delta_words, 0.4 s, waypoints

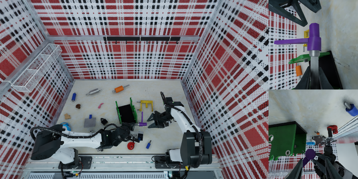R 102 744 327, -72 70 -7, 8 -2 -100, 40. L -5 753 322, 54 48 69, -4 84 -55, 13. Camera 879, 0 76 65, 100 0 0

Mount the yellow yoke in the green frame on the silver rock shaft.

R left 23 down 19 away 5 tipaway 1 cw 1 open 1 L close 13
